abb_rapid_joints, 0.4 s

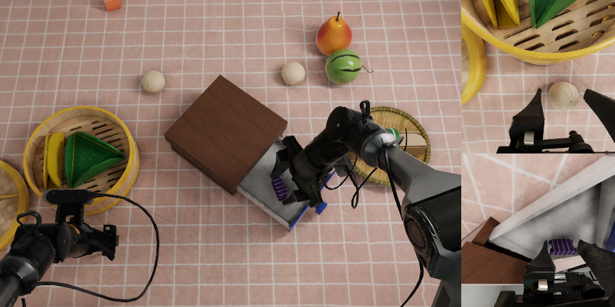R joints 18 113 -69 35 56 69, 308 -97 36, -15 45 -88, -96 -29 2, 56. L joints -3 79 -27 -1 28 1, 225 286 28, 22 -1 -98, -6 -100 -1, 78. Camera 16 7 941, 38 0 -93, -5 -100 -2
T_ROB_R: MoveAbsJ [17.9,113.3,-68.8,35.0,55.9,68.9], vmax, fine, tool0;
T_ROB_R: g_MoveTo 55.9;
T_ROB_L: MoveAbsJ [-2.9,79.4,-26.9,-1.2,27.8,1.5], vmax, fine, tool0;
T_ROB_L: g_MoveTo 77.8;

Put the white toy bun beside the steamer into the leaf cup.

T_ROB_R: MoveAbsJ [18.0,113.5,-68.8,35.2,55.1,67.7], vmax, fine, tool0;
T_ROB_R: g_MoveTo 42.2;
T_ROB_L: MoveAbsJ [-2.5,80.4,-27.1,-2.2,28.1,2.8], vmax, fine, tool0;
T_ROB_L: g_MoveTo 64.2;
